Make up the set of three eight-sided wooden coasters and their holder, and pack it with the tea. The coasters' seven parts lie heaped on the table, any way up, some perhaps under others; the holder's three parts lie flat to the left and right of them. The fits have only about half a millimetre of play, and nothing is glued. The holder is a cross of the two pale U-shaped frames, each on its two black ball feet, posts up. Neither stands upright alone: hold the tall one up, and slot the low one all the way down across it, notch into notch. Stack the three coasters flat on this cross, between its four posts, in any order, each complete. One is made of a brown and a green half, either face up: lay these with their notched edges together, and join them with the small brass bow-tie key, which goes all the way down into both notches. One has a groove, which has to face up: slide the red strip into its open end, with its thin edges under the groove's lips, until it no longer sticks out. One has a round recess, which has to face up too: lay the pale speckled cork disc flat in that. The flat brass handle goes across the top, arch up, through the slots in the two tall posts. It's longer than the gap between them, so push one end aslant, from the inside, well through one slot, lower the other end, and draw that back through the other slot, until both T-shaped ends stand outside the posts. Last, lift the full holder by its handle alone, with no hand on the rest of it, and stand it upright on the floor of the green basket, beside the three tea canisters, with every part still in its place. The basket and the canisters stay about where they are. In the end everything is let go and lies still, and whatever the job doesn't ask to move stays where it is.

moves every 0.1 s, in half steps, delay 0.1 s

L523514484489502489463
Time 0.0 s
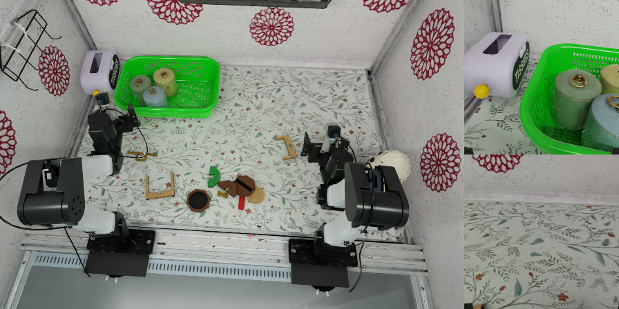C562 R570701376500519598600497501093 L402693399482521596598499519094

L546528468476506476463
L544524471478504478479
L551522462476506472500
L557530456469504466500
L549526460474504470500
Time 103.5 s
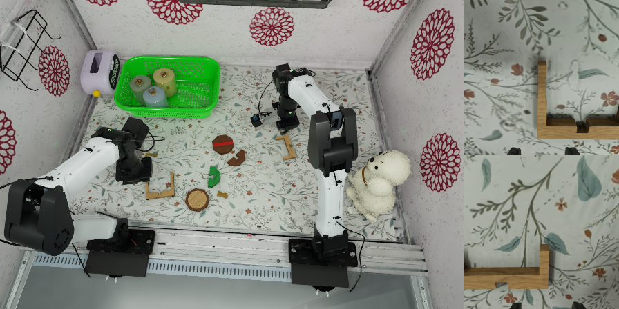C562 R544713388503600500477501597033 L427715338499600500599501514032

R496546504513502459500 L502542506461500493500
R492556501511500457500 L501532516469500492500
R496548502509502465500 L503516520481500491500
R509536511510506475500 L505512516491500493500
R517528513511508485500 L505512510498502494500
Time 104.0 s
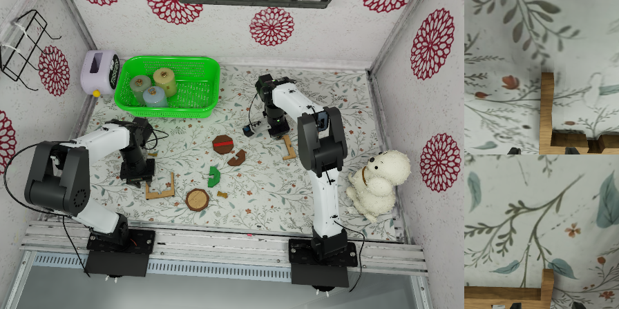C562 R541720387522598503474503597033 L426724337501597476599503515032

R521524510509508489500 L504512506
R517520507505506492500 L504510506
R515518507506506494500 L502512498
R514522505504506494500 L502514496
R516524503504506494500 L499516492
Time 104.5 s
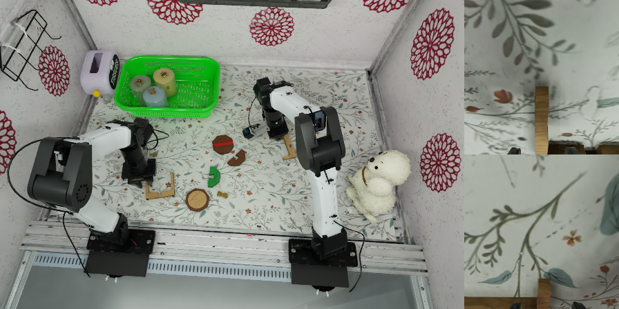C562 R542723388524597505475501597033 L427726337502597477599502515032

R518526501502504494500 L502516494498500498500
R516520501502504494500 L502510496
R514514501502504494500 L502506500
R510510503504504494500
R510508501504504494500
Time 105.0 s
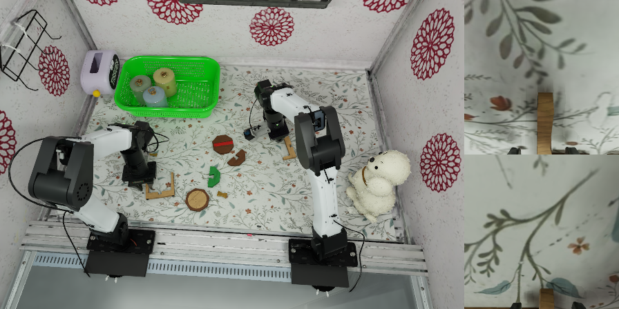C562 R543725387525597504476502597033 L427728337502597476599502515032

R510508501504504496500
R510510501502504496500
R508506501
R506504504
R504502502
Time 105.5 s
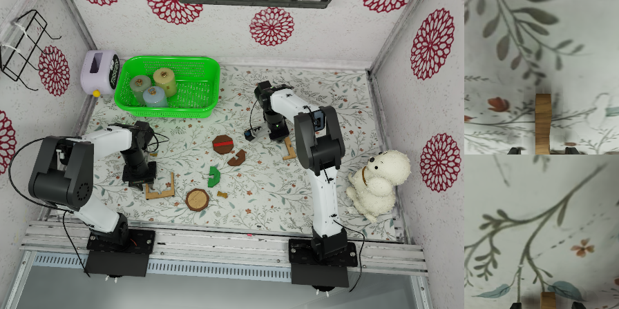C562 R544726387526596505477502597033 L427728336502597476599501515032

hold
hold
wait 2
R500500498500500500491 L500500500500500500491
R500500498500500500491 L500498500500500500491
R500500500500500500482 L500498500500500500482
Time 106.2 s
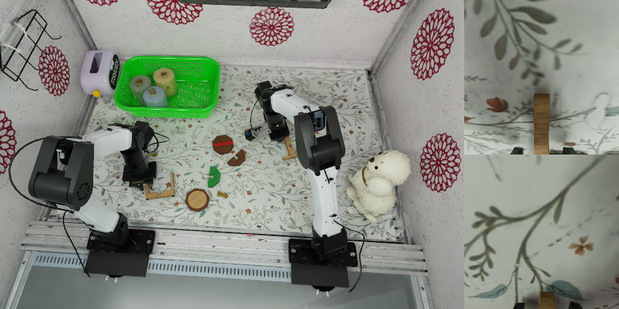C562 R544727387527596505478501597025 L427728336503597476599501514024

R498498500500498500483 L500498500500500500484
R498498502502498500486 L500498500500500500487
R498498502502498500491 L500500500500500500492
R498498500500500500492 L500500500500500500495
R498498500500500500495 L500500500500500500495
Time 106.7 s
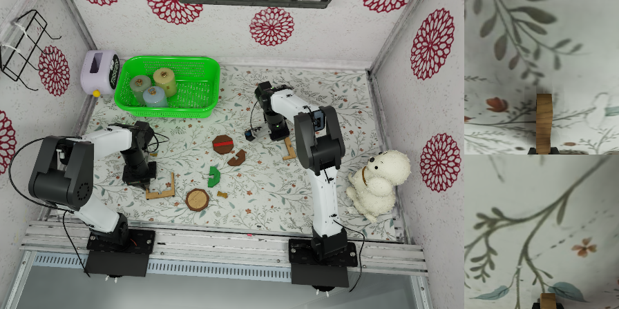C562 R544727387527596505478501597008 L427728336503597476599501514009

R498498500500500500495
R500498500
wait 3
R498470500502500502492 L502472504502500498492
R498442500502502502492 L503444508506502496492
R488422503511508507492 L510438523517504487492
R479404510521512514492 L517442537529508480492
R471398508532518522492 L523462540534510475492
R464396507538522525492 L527474544538514473492
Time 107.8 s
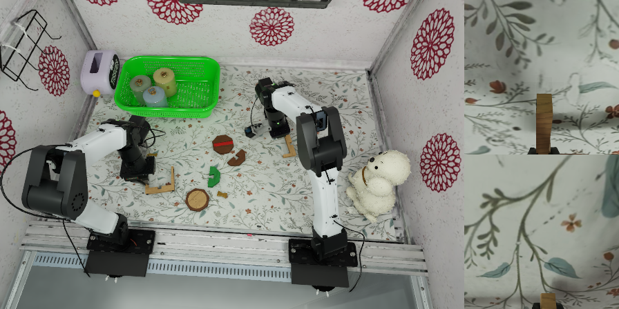C562 R544719388525596509482495598008 L429720340509598485599493511009

R456410503538524531492 L530482552544514471492
R448424504539526537492 L530486556550516468492
R436440507537524541492 L531486562554516468492
R429446509535524543492 L533482568556518468492
R421450516536522545492 L536478574558520470492
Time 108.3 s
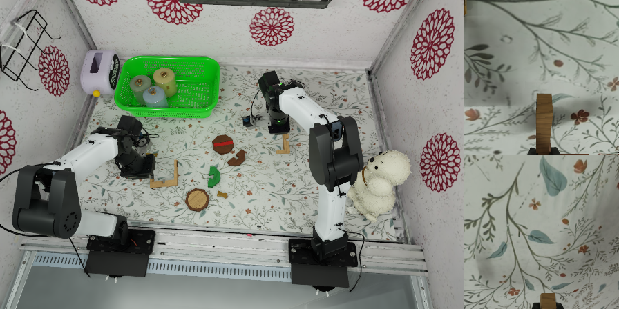C562 R538709386513596524500476597008 L433720345525597506597475499009

R417452520534520548492 L536476576560522469492
R413454519534520552492 L536474576562522471492
R409456519534520554492 L534470576564522473492
R405454519534520556492 L536464578566522475492
R401452521534518558492 L536460578568524475492
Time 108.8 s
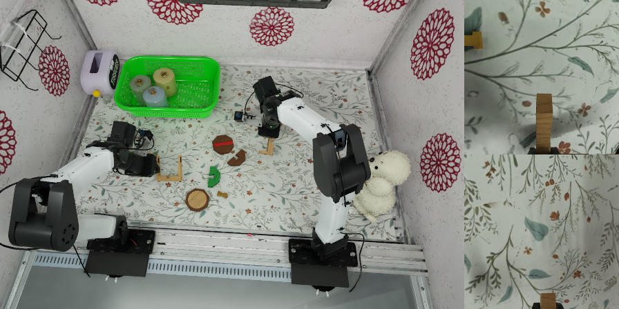C562 R527709385497593536519465592008 L437722352540588526591464481009

R399448524535518560492 L534458580570524477492
R399446524537520559492 L534454580571524479492
R399442524537520561492 L534450580573524480492
R399438524537520561492 L534448580575526480492
R400434526539518563492 L532450576575526482492
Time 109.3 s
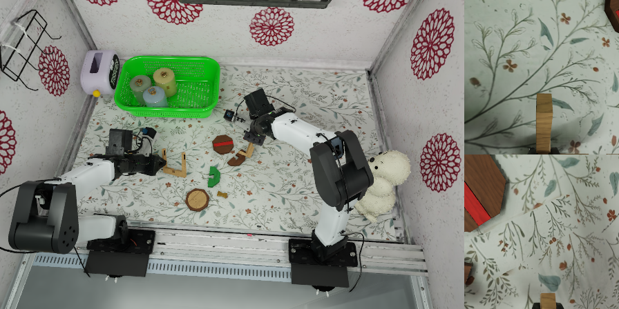C562 R513711384481586548539462584008 L442722361553572544584464459009

R400428528539518565492 L532448574575526484492
R402426525539518565492 L532442574577526486492
R402420525539518565492 L532436574579526488492
R408418525537516565492 L529434572581524488492
R414420525537516563492 L529434568581524490492
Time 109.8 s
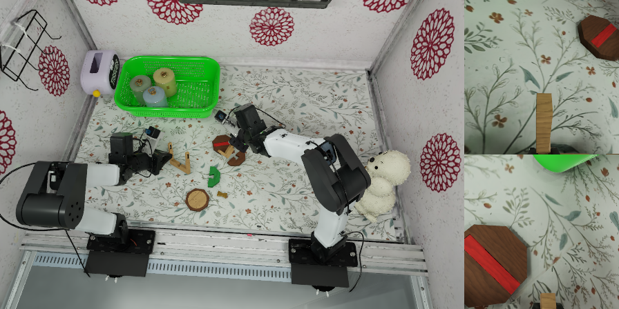C562 R498711383465572560557466574008 L447723369564554555574473439009

R420426524533514566492 L527434564581522490492
R423434522531514566492 L525434562580520492492
R429442519527510568492 L520446551570516495492
R437446517525508568492 L515456543560514496492
R445444514523506566492 L508476531546510497492
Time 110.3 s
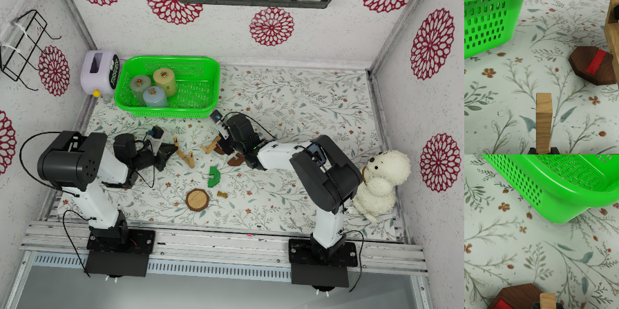C562 R488710383452554570572478566008 L451722377573534560566490425009

R449438514523504566492 L506494524532506498492
R446444506521502561492 L501494518522502500492
R444452498518500555492 L497492514514498501492
R429458483517498543492 L495494512508496501492
R420460472517498533492 L495494512508496501492
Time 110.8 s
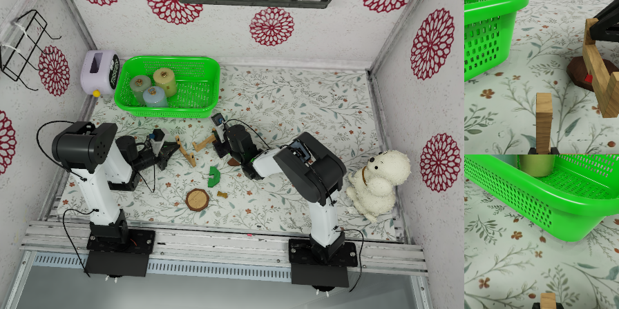C562 R481712383444540573577494563008 L452722379576526560563497422009

R436454479516500527492 L495494512508496501492
R443454486516500525492 L495494512508496501492
R447454494516502523492 L495494512506496502492
R450458498516502521492 L495494510504496502492
R452460498516502521492 L497494508
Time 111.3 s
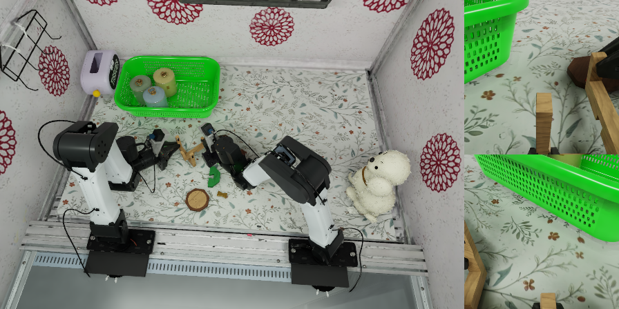C562 R472715377442537572577496564008 L452722379576525560563498422009

R458464497513500519492 L497494508
R466470501513500519492 L498494506
R472474502511500517492 L498494504
R474474502511500515492 L500494502
R478478500509498513492 L500494502
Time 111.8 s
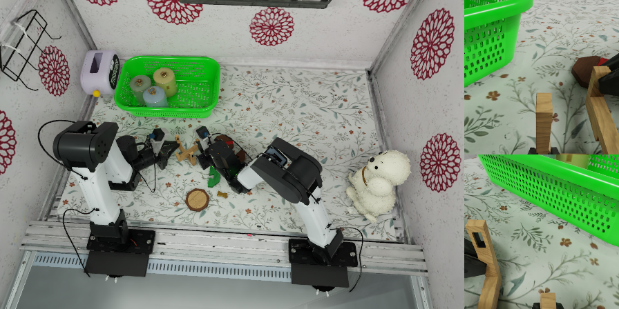C562 R468715376441533574577497563008 L452722380575525562564499423009

R480484500507498512492 L500494502
R482490499507498510492 L500494502
R482492499507498510492 L500496500
R482492497507498508492 L502496500
R484492497504496506492 L502496500
